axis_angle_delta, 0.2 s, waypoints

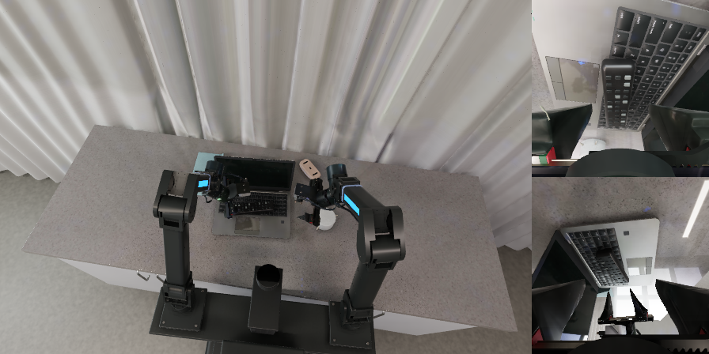R 346 -97 164, 9 57 -82, -99 12 -3, 84. L 378 142 78, 14 -49 -86, 97 24 3, 68. Camera -129 14 1128, 52 3 -86, 9 -100 2

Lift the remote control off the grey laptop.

right position: -0.2 0.2 -0.6; rotation: -0.09 0.86 0.50 2.2
left position: -0.1 -0.4 -0.6; rotation: 0.02 0.56 -0.83 2.0; gripper: 6.8
